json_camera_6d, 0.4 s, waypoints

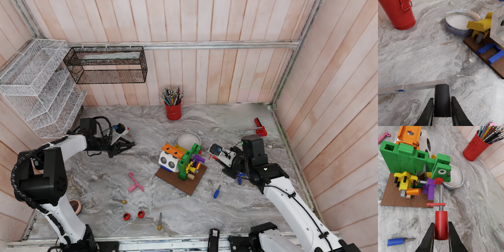R 118 127 781, -54 -3 84, 46 -84 27, 16. L -280 87 926, 73 9 67, 45 69 -57, 21. Camera 858, -1 -63 -77
{"right": {"position": [0.118, 0.127, 0.781], "rotation": [-0.702, -0.538, -0.467, 0.465, -0.843, 0.271], "gripper": 0.016}, "left": {"position": [-0.280, 0.087, 0.926], "rotation": [0.511, -0.722, -0.466, 0.447, 0.686, -0.574], "gripper": 0.021}}

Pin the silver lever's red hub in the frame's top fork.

{"right": {"position": [0.118, 0.127, 0.781], "rotation": [-0.702, -0.538, -0.467, 0.465, -0.842, 0.272], "gripper": 0.000}, "left": {"position": [-0.267, 0.118, 0.935], "rotation": [0.498, -0.694, -0.520, 0.397, 0.716, -0.575], "gripper": 0.005}}
